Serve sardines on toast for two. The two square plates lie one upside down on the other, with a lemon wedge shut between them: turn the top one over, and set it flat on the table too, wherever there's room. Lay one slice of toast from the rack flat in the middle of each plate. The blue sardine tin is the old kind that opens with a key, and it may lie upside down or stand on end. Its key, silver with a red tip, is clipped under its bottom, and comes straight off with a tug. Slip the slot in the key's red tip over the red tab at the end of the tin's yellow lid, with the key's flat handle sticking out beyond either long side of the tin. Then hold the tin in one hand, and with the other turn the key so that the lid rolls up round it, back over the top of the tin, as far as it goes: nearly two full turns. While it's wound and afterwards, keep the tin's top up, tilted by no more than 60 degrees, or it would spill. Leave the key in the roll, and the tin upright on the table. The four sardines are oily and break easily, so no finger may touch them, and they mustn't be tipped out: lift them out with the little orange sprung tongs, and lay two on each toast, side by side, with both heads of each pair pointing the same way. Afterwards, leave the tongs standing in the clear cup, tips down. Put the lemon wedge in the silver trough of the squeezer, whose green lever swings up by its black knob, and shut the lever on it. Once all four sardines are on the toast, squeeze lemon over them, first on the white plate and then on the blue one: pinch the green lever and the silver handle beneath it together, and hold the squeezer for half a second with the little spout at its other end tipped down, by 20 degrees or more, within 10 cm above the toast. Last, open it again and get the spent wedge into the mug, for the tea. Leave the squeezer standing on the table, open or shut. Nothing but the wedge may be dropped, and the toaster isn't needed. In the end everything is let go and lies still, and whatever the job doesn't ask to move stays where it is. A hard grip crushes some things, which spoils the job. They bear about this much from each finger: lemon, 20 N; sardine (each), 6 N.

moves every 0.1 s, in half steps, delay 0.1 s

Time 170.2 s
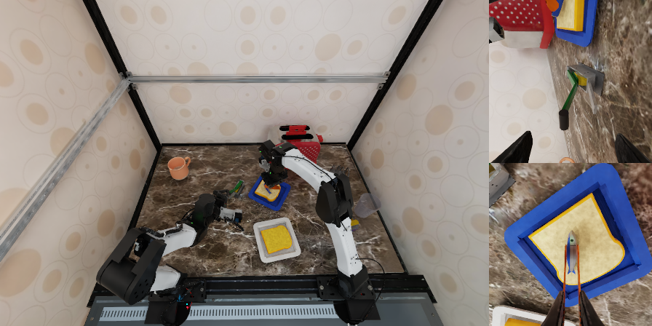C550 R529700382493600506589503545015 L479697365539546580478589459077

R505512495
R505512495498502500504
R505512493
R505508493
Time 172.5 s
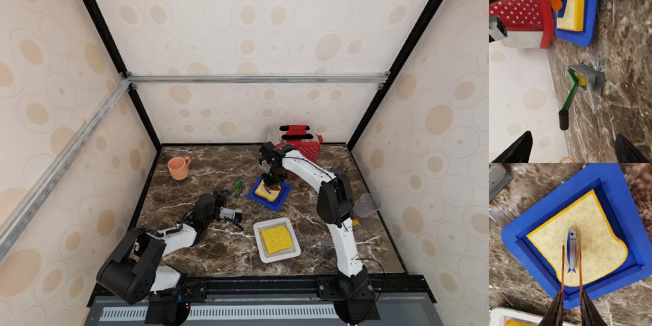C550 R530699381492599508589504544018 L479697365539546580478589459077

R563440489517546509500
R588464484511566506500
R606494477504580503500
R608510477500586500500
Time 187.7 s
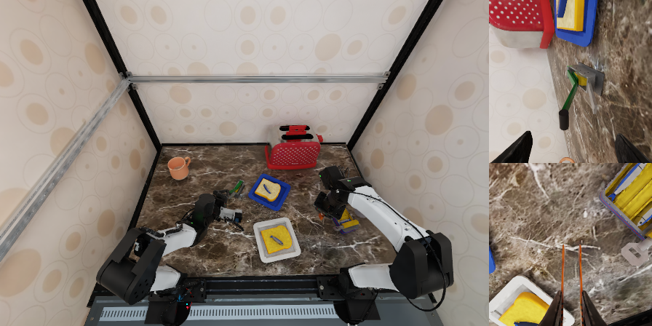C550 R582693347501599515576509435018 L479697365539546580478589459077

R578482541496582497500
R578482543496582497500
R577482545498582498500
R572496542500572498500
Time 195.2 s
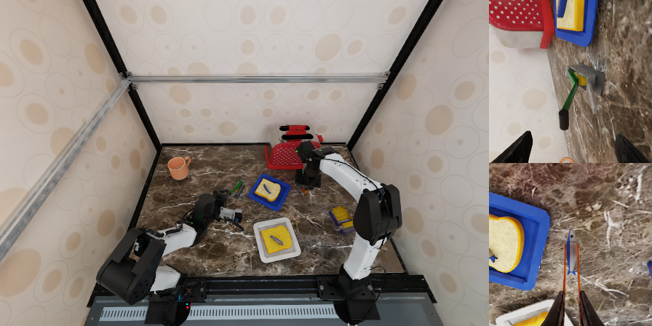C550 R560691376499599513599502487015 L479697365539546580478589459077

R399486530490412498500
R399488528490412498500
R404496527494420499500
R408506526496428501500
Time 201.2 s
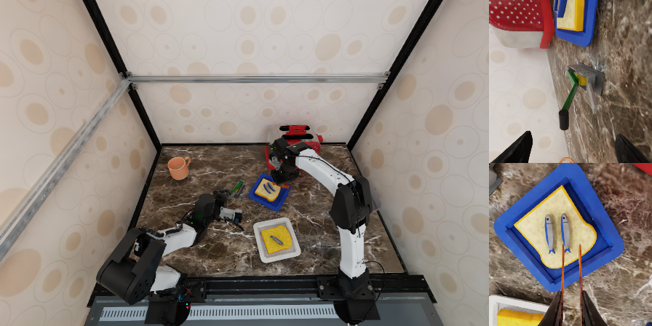C550 R543690379492598516594503533018 L479697365539546580478589459077

R602508456497588504500
R600508455497590504500
R598502455499590504500
R600498453499590504500
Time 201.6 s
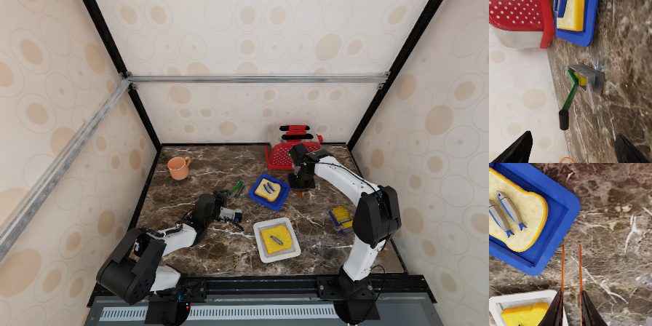C550 R560691370497599515599504491018 L479697365539546580478589459077

R602498452499590504500
R603500450497590504500
R604504446495590503500
R602506443496590501500
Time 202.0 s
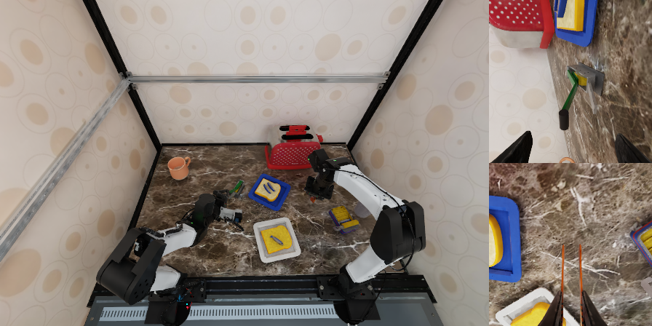C550 R576690361501599515585507449018 L479697365539546580478589459077

R603506440494590501500
R603504438494588501500
R603504440494588501500
R593516448494576501500
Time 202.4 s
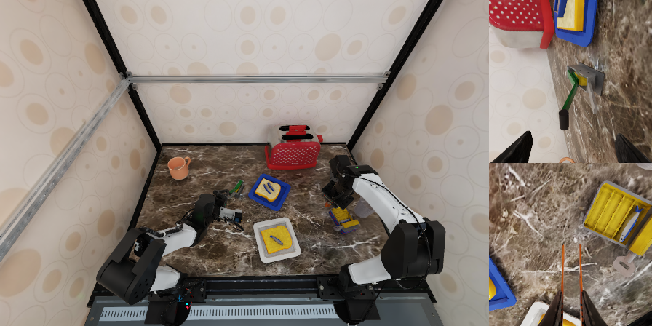C550 R593689352505599514554509416018 L479697365539546580478589459077

R583530458496566501500
R558546474496542499500
R537554488498524498500
R520550500498510498500
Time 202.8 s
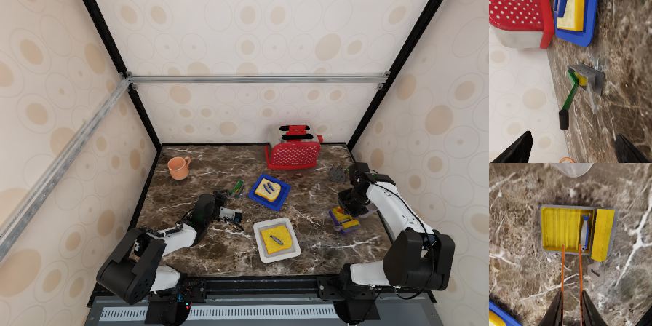C550 R603694346507599510529508405018 L479697365539546580478589459077

R516544503
R514534503496502497500
R511530498494502497500
R509522498494500497500
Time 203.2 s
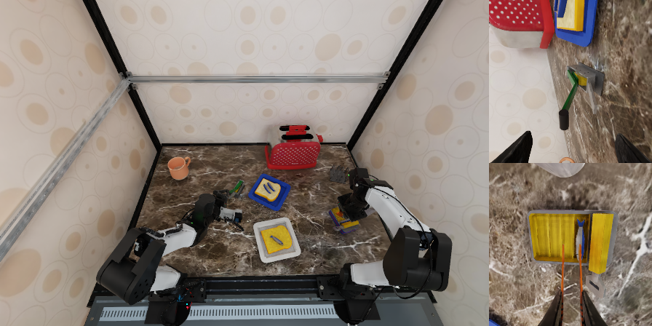C550 R604698345507599511527509404018 L479697365539546580478589459077

R507518497492500497500
R507516497492500499500
R507514497492500499500
R507514497492500499500
R507514497492500499500
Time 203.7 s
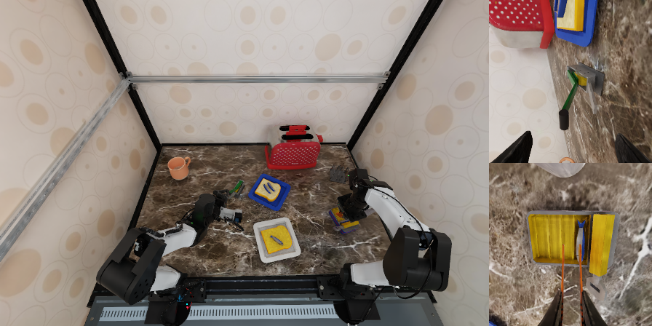C550 R604699345507599511527509404018 L479697365539546580478589459077

R507512497494500497500
R506506499
R504502499
R502502498
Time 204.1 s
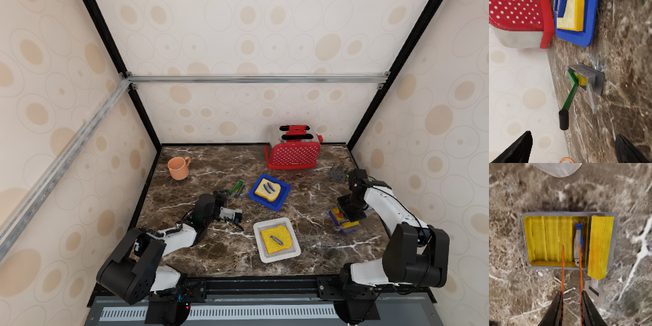C550 R605701345508599509527506404018 L479697365539546580478589459077

hold
hold
hold
hold
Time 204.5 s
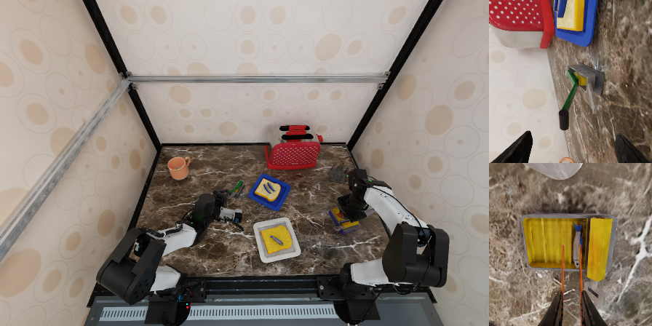C550 R605701345509599508527506404018 L479697365539546580478589459077

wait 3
R498504500498504502500
R498508498496508501500
R498514498494508501500
R498514498494506501500
R500512498496506501500
R500512498496504501500
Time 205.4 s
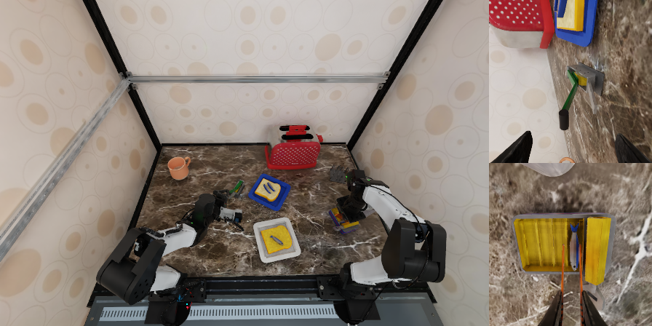C550 R605703345508600504525502403019 L479697365539546580478589459077

R499514496494504501500
R498510498494504501500
R498506498
hold
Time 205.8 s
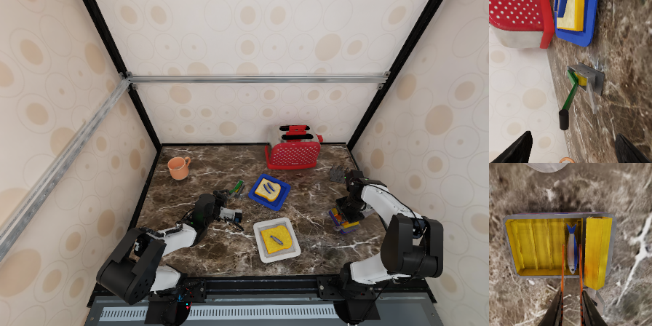C550 R605705344508600501525499403019 L479697365539546580478589459077

hold
hold
hold
hold
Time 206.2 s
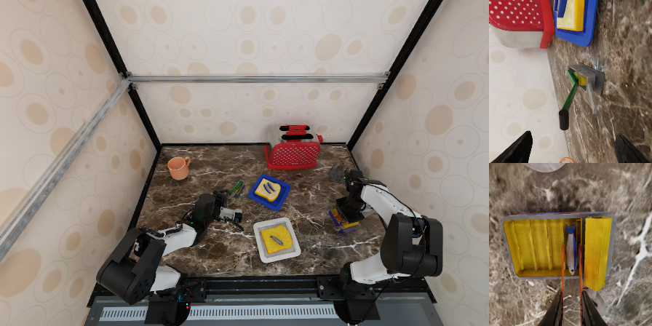C550 R605705344508600501524500403019 L479697365539546580478589459077

hold
hold
hold
hold
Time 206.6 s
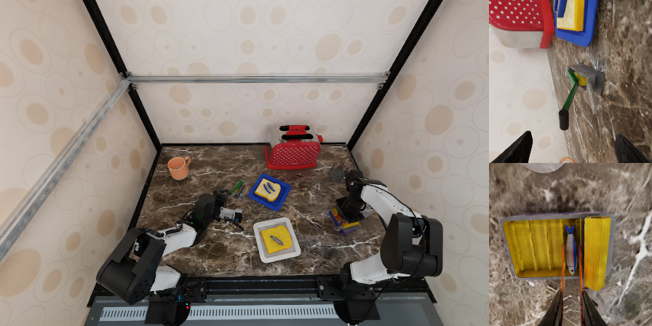C550 R605705344508600502523500403019 L479697365539546580478589459077

hold
hold
R500496502502498500494
R500498500502498500494
R500498500500498500495
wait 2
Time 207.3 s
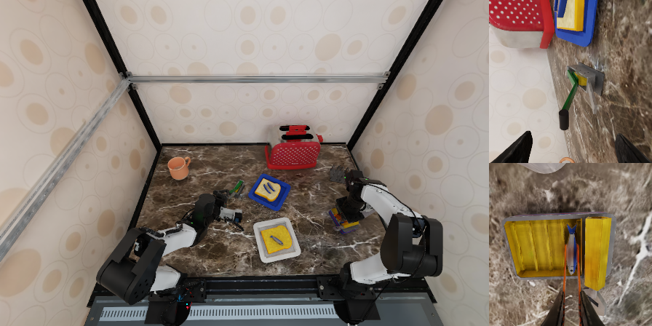C550 R605705344508600502523500403015 L479697365539546580478589459077

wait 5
R500484500506500499500
R500470500513500498500
R500440500525500496500
R500416500535500496500
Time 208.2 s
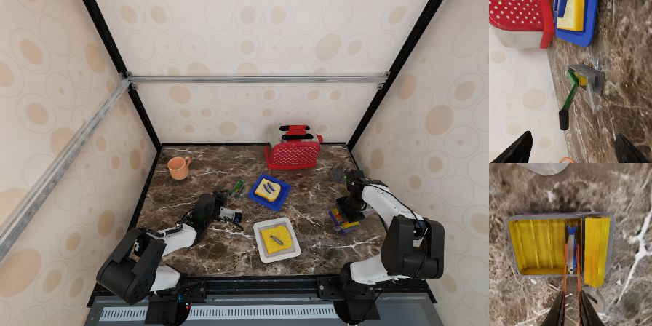C550 R605702345509599506524504403015 L479697365539546580478589459077

R481418492535482496500
R463430489529464495500
R442464483513444494500
R431492479501430494500
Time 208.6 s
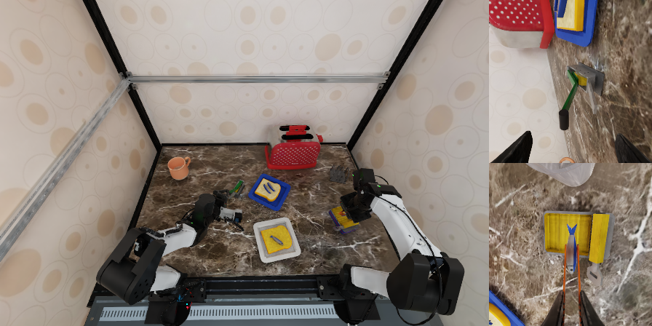C550 R601688344510596526537521409015 L479697365539546580478589459077

R427510476493424493500
R426516472489420492500
R424514472491420492500
R424512472491418492500
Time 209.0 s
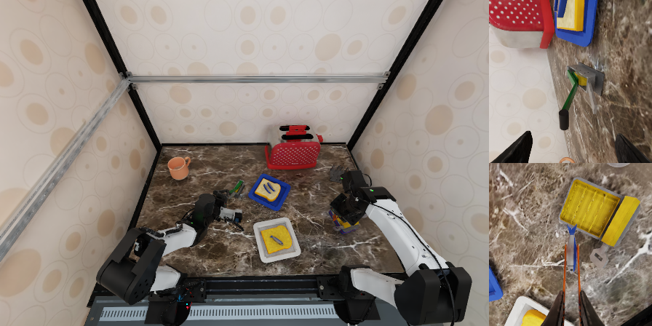C550 R590688341505597525571515431015 L479697365539546580478589459077

R424512472493418495500
R424514472493418495500
R423512474493418495500
R422512473491418494500
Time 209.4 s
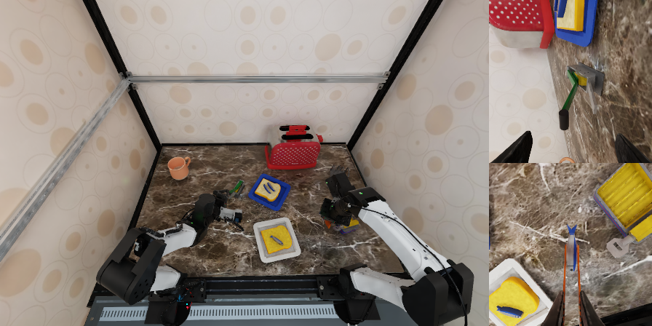C550 R578688338499597523594509466015 L479697365539546580478589459077

R423512474491420494500
R421510477491420494500
R420504481493420495500
R418500481492418497500
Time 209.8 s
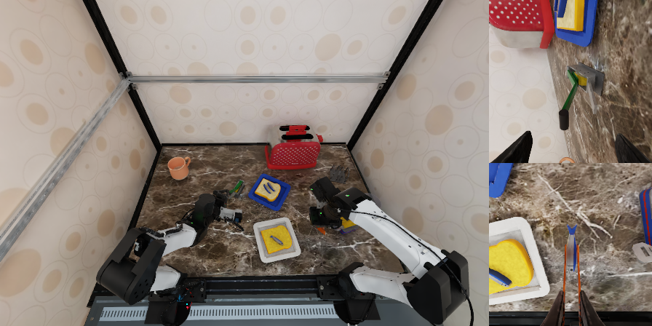C550 R566689333497599517600502507015 L479697365539546580478589459077

R420502479492418497500
R421502477492418497500
R419504477492418497500
R418504479492418497500
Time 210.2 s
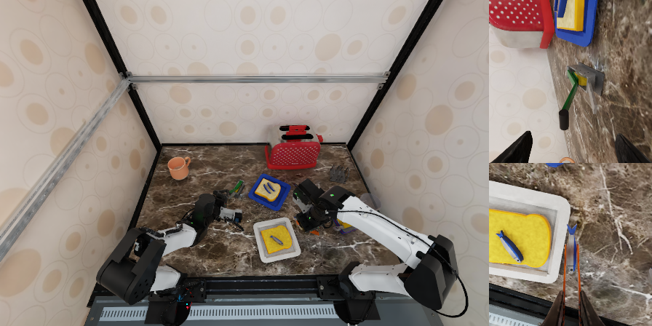C550 R554689330495599512588498548015 L479697365539546580478589459077

R420512479492426497500
R424520480494432499500
R445532480494456501500
R460536485495474505500
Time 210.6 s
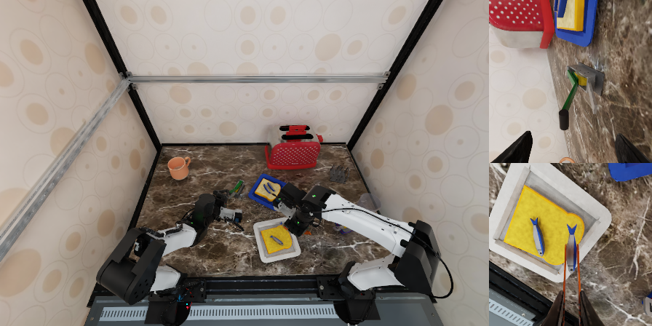C550 R544692327497600507566496575015 L479697365539546580478589459077

R476532489497490506500
R486532487495496503500
R490528486493498503500
R490522488493498503500
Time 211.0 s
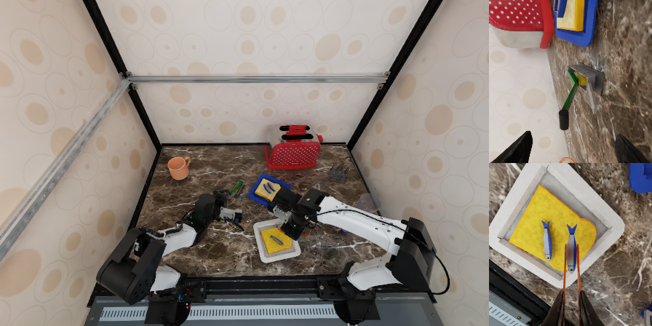C550 R542694326496600508563496578015 L479697365539546580478589459077

R492520490493500503500
R492518490493500503500
R492518490493500503500
R492518490493500503500
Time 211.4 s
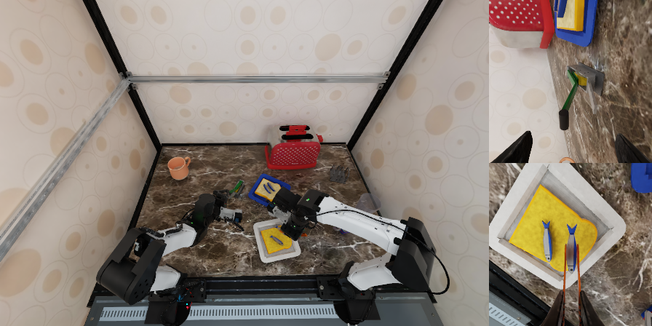C550 R542694326496600508563497578015 L479697365539546580478589459077

R494516491493500503500
R495510493
R496504497
hold
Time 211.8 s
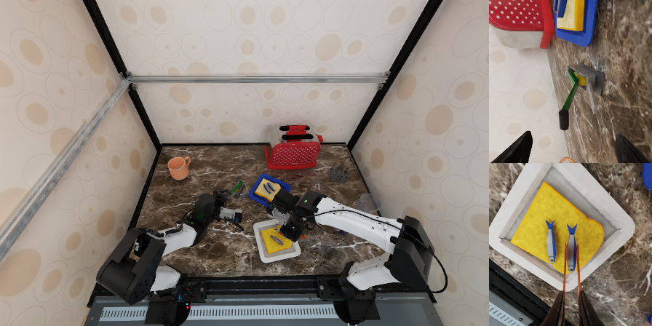C550 R541696325495600505562499578015 L479697365539546580478589459077

hold
hold
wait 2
R502510500
R502516500
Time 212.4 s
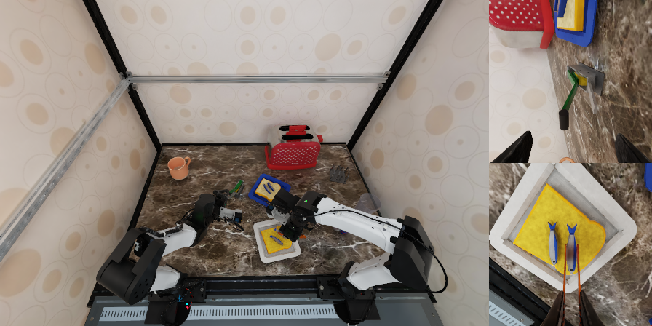C550 R541696325494600505562500578015 L479697365539546580478589459077

R502520500
R500514502
R497512506
R497514506
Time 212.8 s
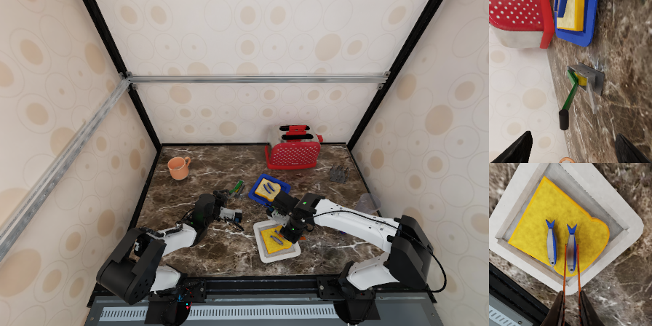C550 R541699324495600504562500578015 L479697365539546580478589459077

R497514504
R497512504
R497508506
R497504506
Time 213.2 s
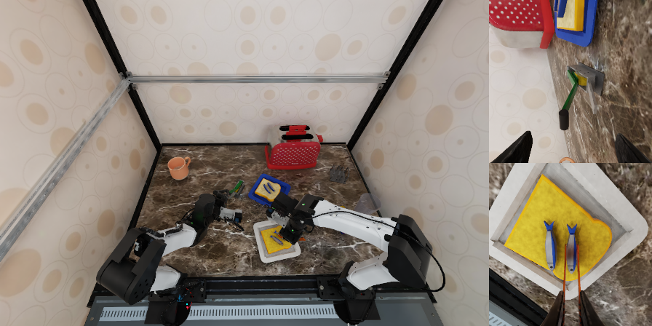C550 R541702324495600504562500578015 L479697365539546580478589459077

R499502504
R499500504502500500504
hold
hold
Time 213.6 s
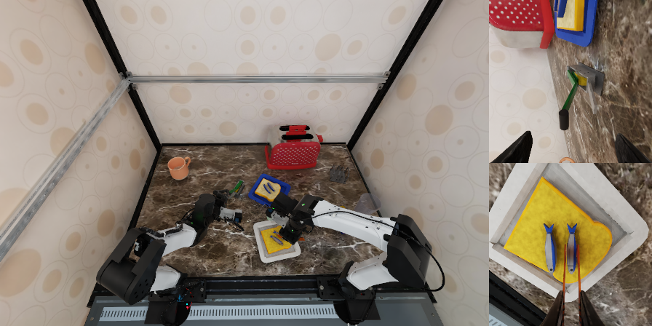C550 R541702325494600505562500578018 L479697365539546580478589459077

hold
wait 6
R500488500503500505500
R498474502508500510500
R518448503510500512500
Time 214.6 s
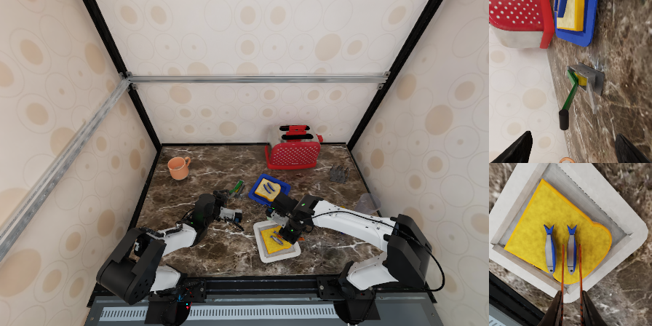C550 R541702325494600505562500578018 L479697365539546580478589459077

R535420507513500517500
R580418519503496505500
R617430528492494490500
R633440539485488481500
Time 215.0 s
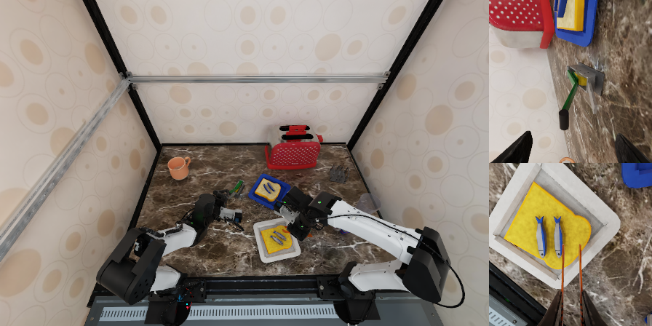C550 R551691329490599510566499575018 L479697365539546580478589459077

R638444536482482478500
R636448535480476478500
R636450535478474476500
R638452536480472476500
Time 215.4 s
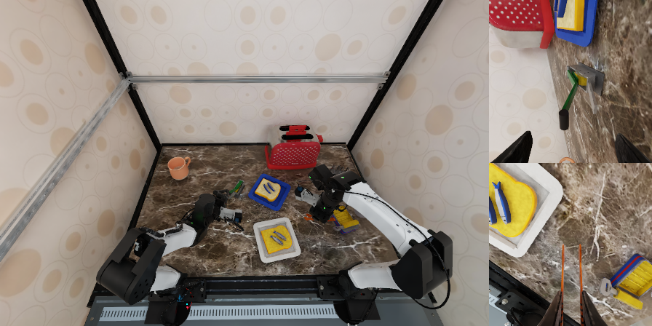C550 R573684339499600502566499575018 L479697365539546580478589459077

R640454536480472476500
R640456536482474478500
R637460537482474478500
R634464537481476480500
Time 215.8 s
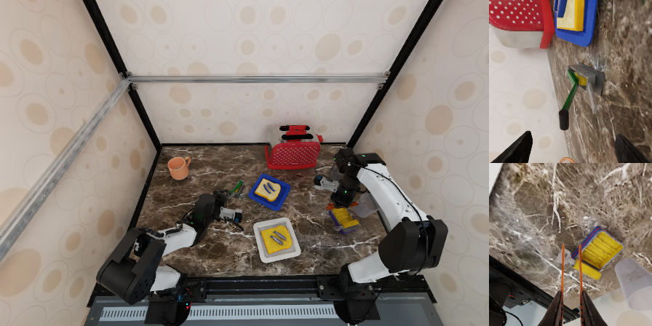C550 R595678348509600496562498578018 L479697365539546580478589459077

R632468534481476480500
R632472536483478483500
R632476536482480485500
R626482531484482487500
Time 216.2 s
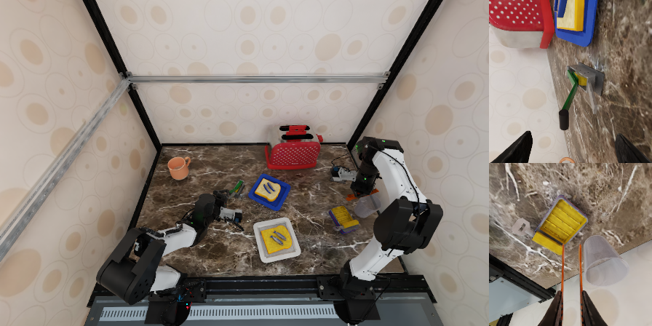C550 R616675357517598492558497582018 L479697365539546580478589459077

R621488526486482489500
R595502505489484492500
R572510493493486493500
R546514480494488497500
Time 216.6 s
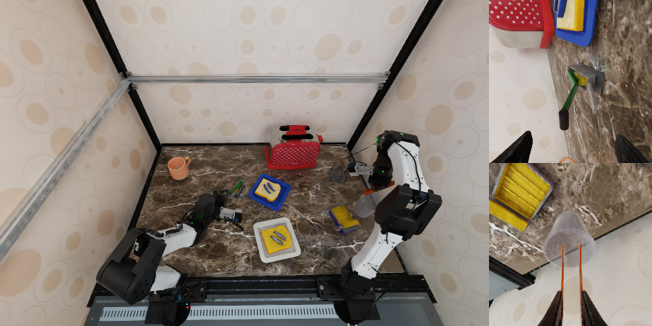C550 R634676361521597489555497584018 L479697365539546580478589459077

R535516478494490497500
R524508478496492499500
R518500481496494497500
R511490486
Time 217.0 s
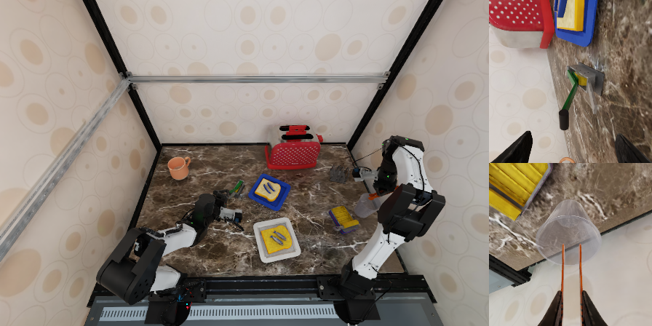C550 R638680359521597487552501585018 L479697365539546580478589459077

R506486489
R504484489
R504484489
R502484488
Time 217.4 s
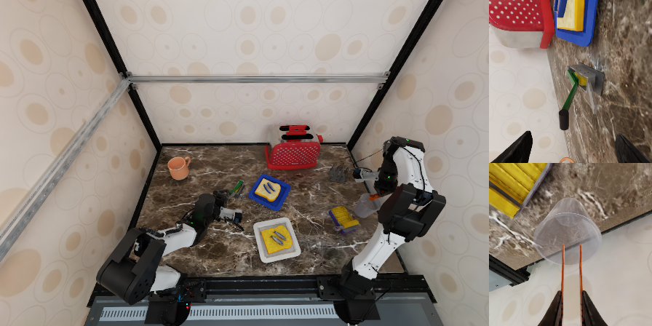C550 R638681359521597487552500586018 L479697365539546580478589459077

R502484488
R502484488
R502486490
R499492492
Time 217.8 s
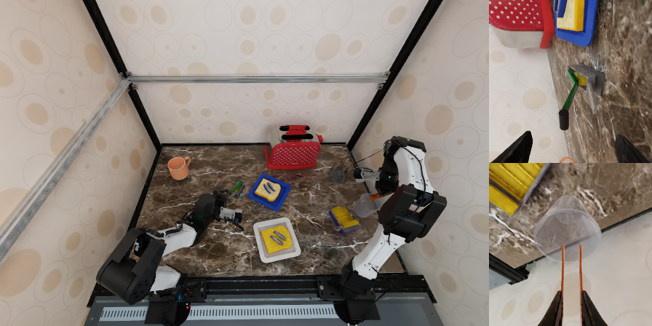C550 R639679358523597488551499586018 L479697365539546580478589459078

R497498493
R499502496
R498502498
hold
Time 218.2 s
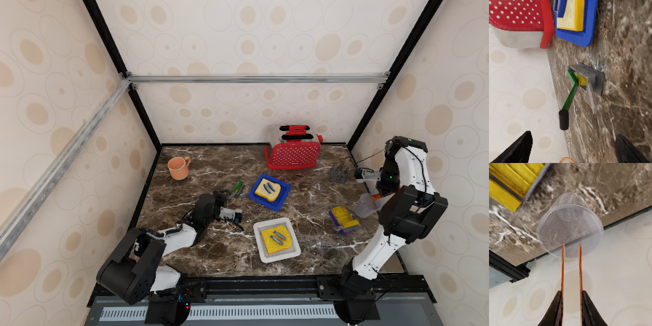C550 R639679357523597487551500586018 L479697365539546580478589459078

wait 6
R500530502
R498560500
R499566504
R505568515507500497500
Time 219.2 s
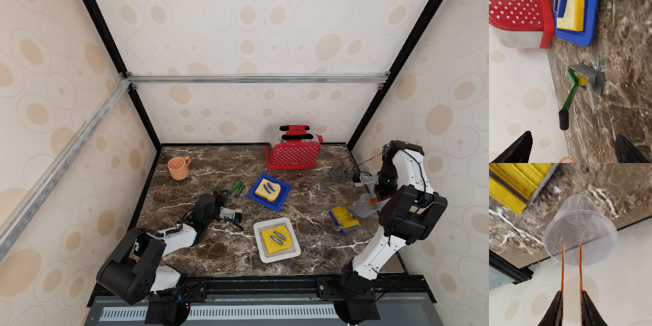C550 R637686354520596482551505586019 L479697365539546580478589459077

R511562526511500496500
R510552524511500496500
R510546524511500496500
R510542524511500496500
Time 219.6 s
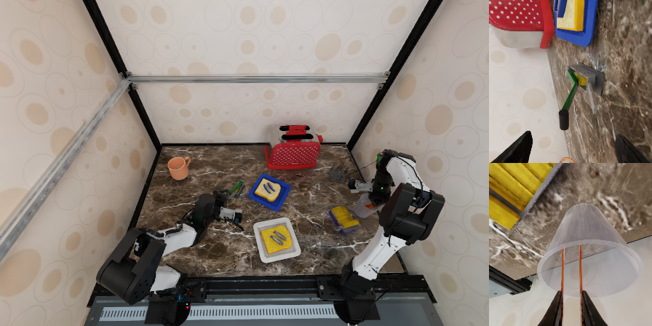C550 R637695355521596483551504586019 L479697365539546580478589459077

R509540520509500498500
R509528520507500497500
R509524520507500497500
R507526516
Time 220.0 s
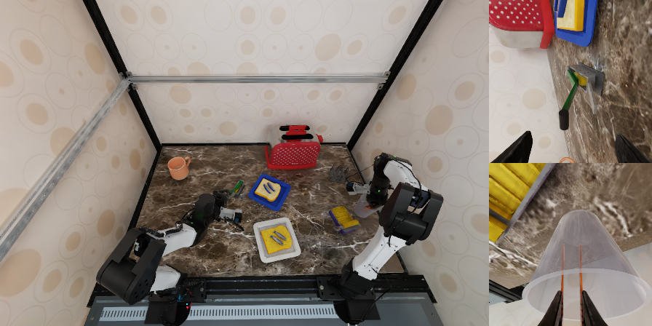C550 R638699356522596486551501586019 L479697365539546580478589459078

R504530511
R504530511
R506528513
R504530513
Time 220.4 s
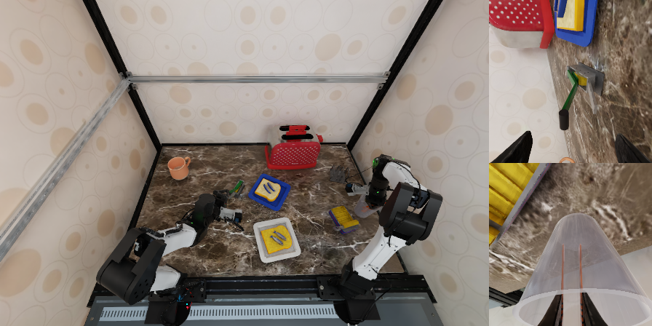C550 R638701356523597487551500586019 L479697365539546580478589459078

R504530511
R502526509500500502509
R502522509500500502509
R502520509500500502505
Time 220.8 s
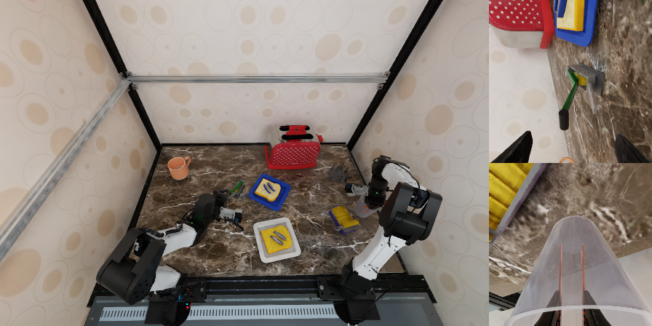C550 R638703356523597488551499586026 L479697365539546580478589459078

R503520507
R501520506
R501520504
R499516504
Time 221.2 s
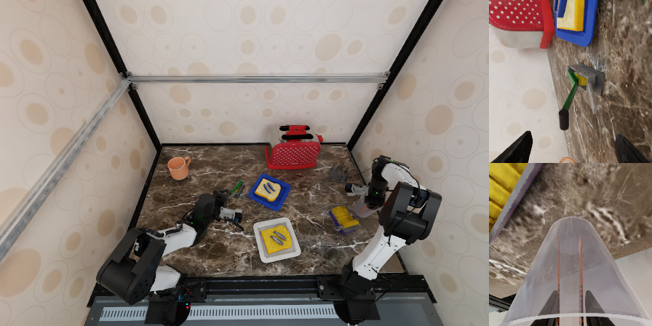C550 R638704357523597487551499586026 L479697365539546580478589459078

R500508502
hold
hold
hold
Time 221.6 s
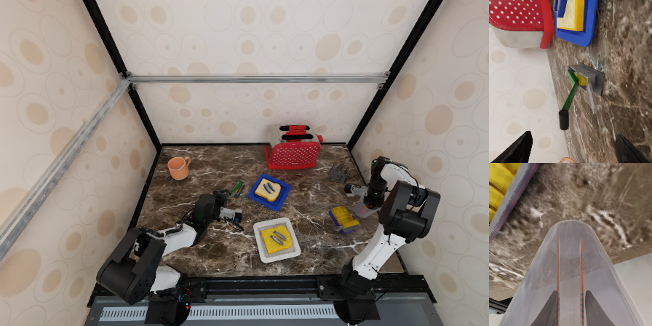C550 R639705357523597487551499586026 L479697365539546580478589459078

R498484500 L509512518
R498470500 L520522536
R498448500500500500513 L527530554
R500428502500500500513 L531520563505500497500
R498400500502500500507 L532510569509498494500
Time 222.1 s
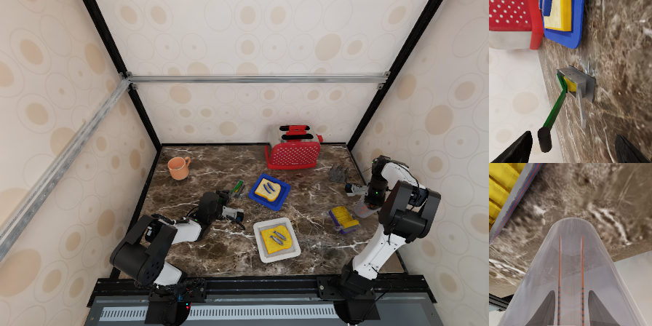C550 R639702357522597487551500586038 L482705370538551578476586455078

R492380497 L534508569509498494500
R488366488506506503500 L525502551509498494494
R481358480511512506500 L516496533507498495494
R467388470525528517500 L506498513507498495488
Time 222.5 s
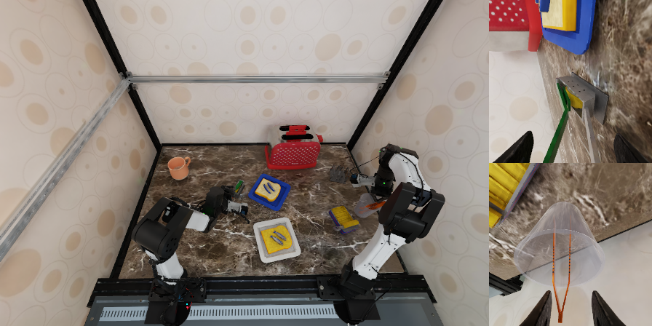C550 R640686360522597489552498586038 L485707377538548579477588457072

R454414463540544528500 L501506504505498497488
R446434464551554534500 L498516500503498496488
R442448473558558537500 L495524493500498498488
R441452489563558536500 L496524491498498498488
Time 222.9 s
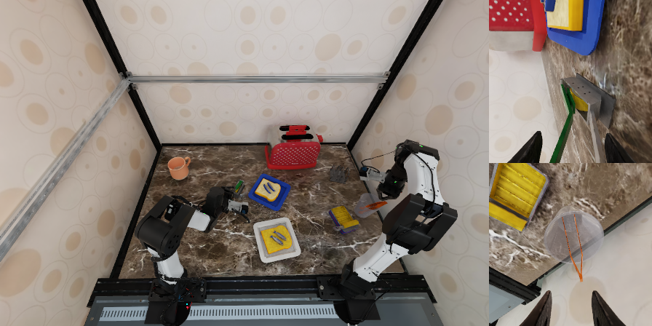C550 R634676353509600504570491570038 L486708378539546580478589459054

R445452500567558535500 L497518493498498498488
R448448509571560535500 L498510498500498498488
R451444511573560534500 L499512496498498500488
R455440514573560534500 L497516493496498499488
